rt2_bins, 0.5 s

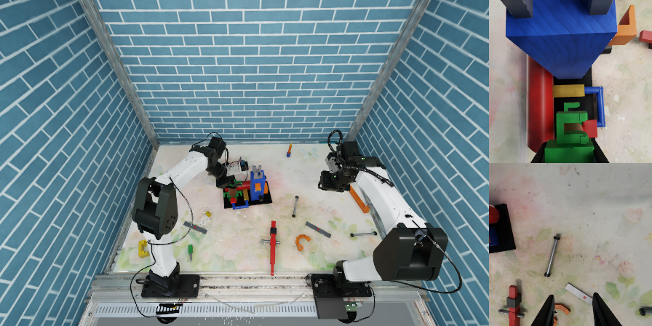R 317 -280 187, 33 14 -93, -4 -99 -16, 33. L 367 85 139, 7 -50 -87, -99 -12 -1, 36. Camera -123 35 861, 64 0 -77, 0 -100 -1

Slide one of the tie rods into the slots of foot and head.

0 135 154 95 119 159 104 169 128 128 128 128 128 128 255
